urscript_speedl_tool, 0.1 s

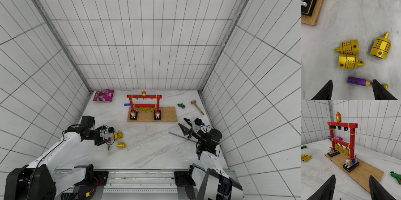R 203 609 323, -67 3 74, 74 0 67, 54. L -294 724 275, 44 86 25, 29 12 -95, 66. Camera 794, -1 77 64, 100 1 0

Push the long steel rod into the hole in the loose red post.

speedl(in_tool([0.000, 0.000, 0.000, 0.00, 0.00, 0.00]), a=5) # right
rq_move(105) # right
speedl(in_tool([-0.020, -0.012, -0.012, 0.16, 0.08, 0.32]), a=5) # left
rq_move(70) # left
